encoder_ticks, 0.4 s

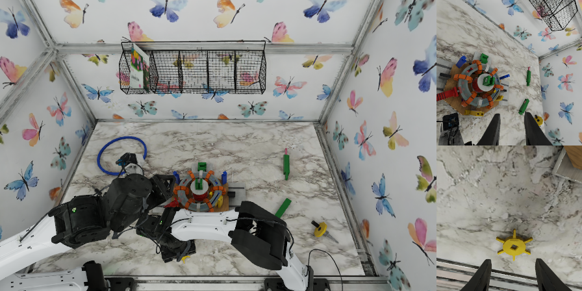R joints 74 119 87 -58 0 57, 106 64 42, 0 0 -100, 29 -96 0, 52. L joints -62 59 64 -40 -28 -70, 215 78 309, 77 -40 -50, 5 -74 67, 28. Camera -122 -60 883, 63 0 -78, 0 -100 0
2884,3402,3034,1387,2048,2693,52,1347,2715,2771,1593,1726,1251,28

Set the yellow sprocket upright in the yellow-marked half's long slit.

2884,3417,2999,1437,2049,2686,53,1348,2715,2772,1588,1731,1253,28
